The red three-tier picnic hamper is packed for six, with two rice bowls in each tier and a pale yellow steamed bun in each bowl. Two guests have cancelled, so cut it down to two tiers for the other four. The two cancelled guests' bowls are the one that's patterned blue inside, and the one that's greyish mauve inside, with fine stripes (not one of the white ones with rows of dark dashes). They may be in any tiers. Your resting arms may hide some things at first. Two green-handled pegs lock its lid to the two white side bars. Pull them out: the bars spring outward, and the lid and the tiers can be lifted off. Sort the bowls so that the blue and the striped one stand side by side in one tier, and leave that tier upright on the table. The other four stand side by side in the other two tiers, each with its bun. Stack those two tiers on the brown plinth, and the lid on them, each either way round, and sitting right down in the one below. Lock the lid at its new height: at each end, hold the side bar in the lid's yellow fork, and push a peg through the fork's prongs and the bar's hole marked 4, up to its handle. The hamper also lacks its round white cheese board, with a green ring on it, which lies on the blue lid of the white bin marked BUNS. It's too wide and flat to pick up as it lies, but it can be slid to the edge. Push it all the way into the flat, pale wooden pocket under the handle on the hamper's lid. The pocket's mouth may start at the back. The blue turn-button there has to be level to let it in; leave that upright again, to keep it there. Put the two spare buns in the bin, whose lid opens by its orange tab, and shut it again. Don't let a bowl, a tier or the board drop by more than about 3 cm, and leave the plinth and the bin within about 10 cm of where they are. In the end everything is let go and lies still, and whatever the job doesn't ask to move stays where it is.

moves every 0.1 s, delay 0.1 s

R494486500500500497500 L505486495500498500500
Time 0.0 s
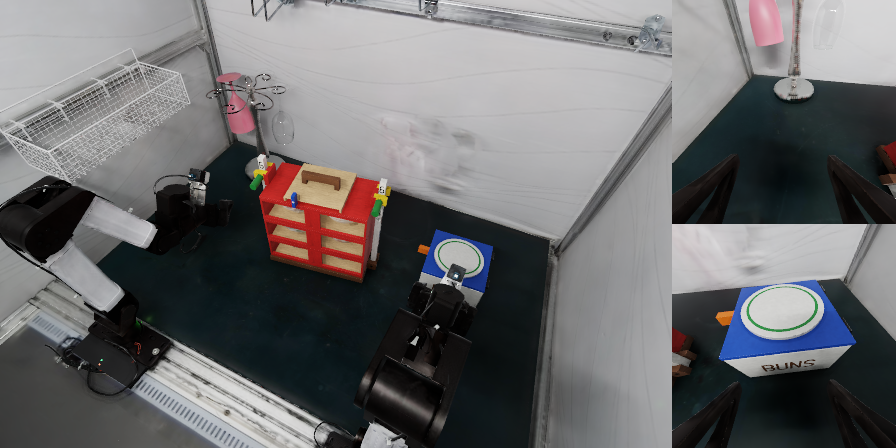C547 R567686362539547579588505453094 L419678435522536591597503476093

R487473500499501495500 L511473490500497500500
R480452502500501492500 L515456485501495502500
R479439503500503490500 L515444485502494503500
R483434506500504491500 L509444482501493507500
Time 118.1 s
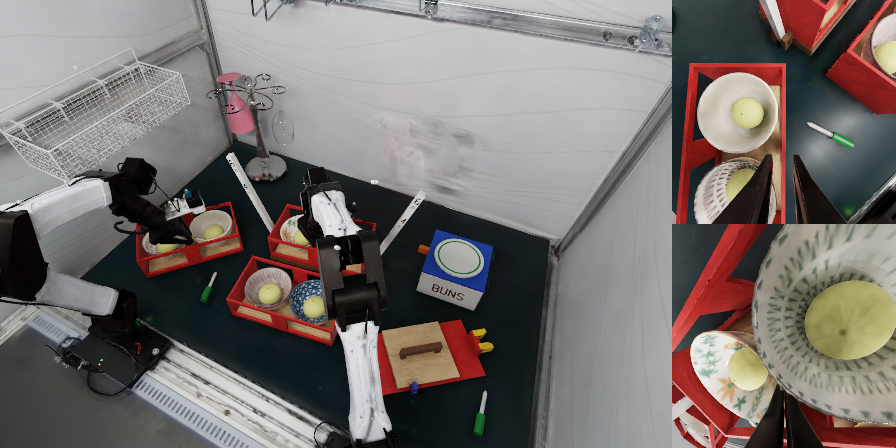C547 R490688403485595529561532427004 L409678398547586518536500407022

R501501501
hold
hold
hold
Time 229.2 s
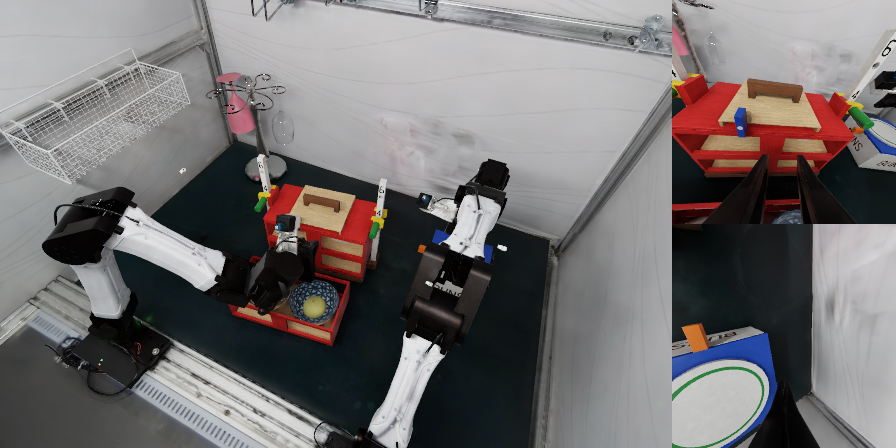C547 R581669401513583554539446575000 L486661383538518591592488464030

R520508494493500488500 L480486503511497500500
R516506496495500491500 L482486503509497499500
R513504496496501493500 L483488503508497499500
R510504496497501494500 L486488503507498499500
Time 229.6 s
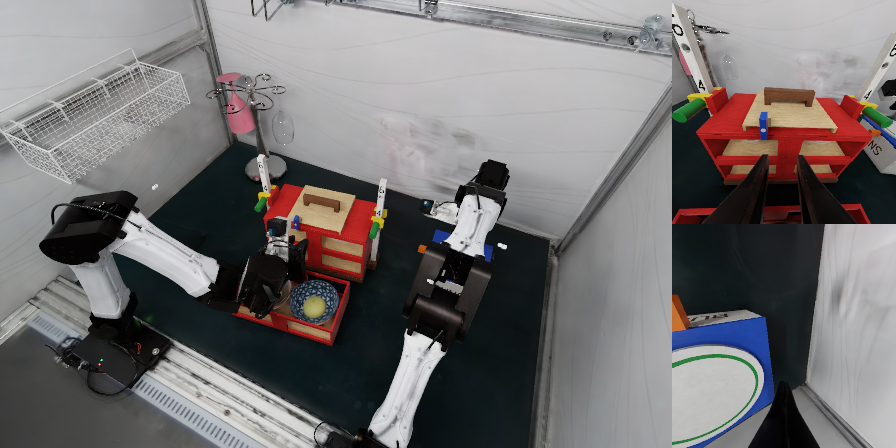C547 R584671401519584551535446577000 L482661384535511593594494466030

R508503496497501496500 L487490503507498499500
R506503497498501497500 L488492502507497500500
R505503498 L489495502507497501500
R505503498 L490498501507497502500
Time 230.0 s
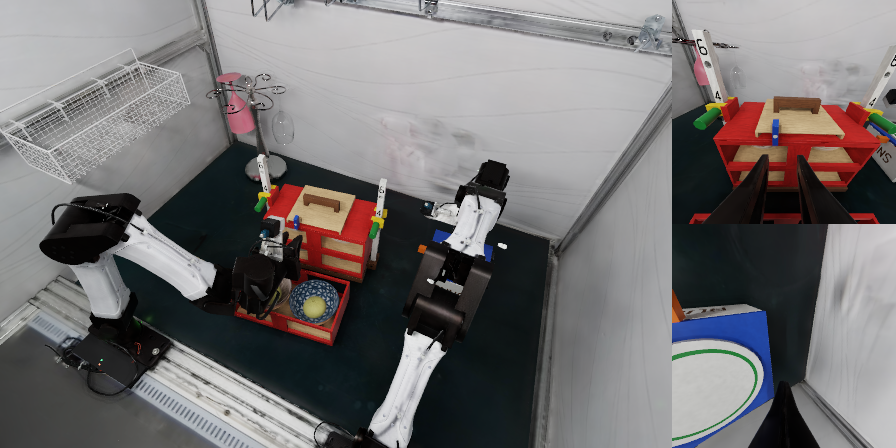C547 R585671401521584550534446577000 L479658385532504595595496468030

R505502498 L491500501507497503500
R504502498 L494499500505499502500
R503501498 L496498500503500501500
R502500499 L497498499
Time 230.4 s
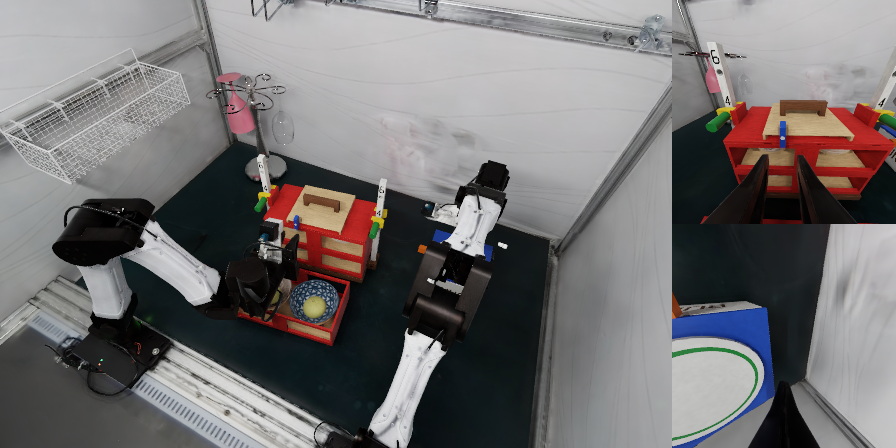C547 R586671400522585549534447578000 L477658385529500596596500471030

L498501499
L498503498
L499503499
hold
